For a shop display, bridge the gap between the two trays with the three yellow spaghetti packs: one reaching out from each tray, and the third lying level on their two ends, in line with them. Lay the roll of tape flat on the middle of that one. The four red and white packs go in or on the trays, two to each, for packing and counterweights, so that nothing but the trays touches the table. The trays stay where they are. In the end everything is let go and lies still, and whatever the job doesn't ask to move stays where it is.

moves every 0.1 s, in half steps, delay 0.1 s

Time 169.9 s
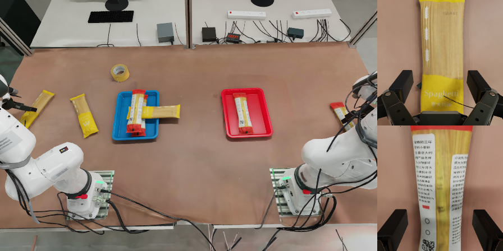C564 R727761381499600500599501515082e659609334 L256760408512593535594501466082e329623337

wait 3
R500510500 L500512500
R500522500 L500524502
R500530500 L500534502
R500534502 L498540502
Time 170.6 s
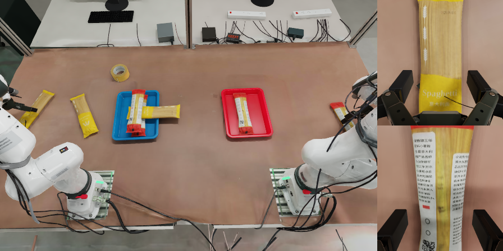C564 R727762381499600499599501515082e659610334 L257760407513593535594500466082e329623337

R500532506 L494542504
R498524510 L488538506
R498520512 L486536507
R497518514506502502500 L484534509
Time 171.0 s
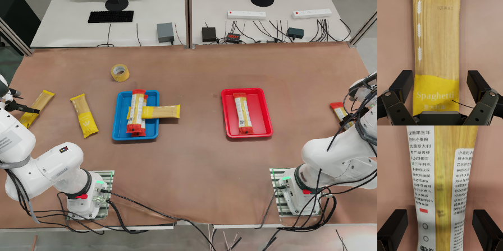C564 R727766380500600497599500516082e660612337 L258763407514593534594498467082e328625337

R497518514506502502500 L484534509
R498520512506504502500 L484536509
R496516512506504502500 L482530511502504504500
R496512512506504502500 L482526511502504504500
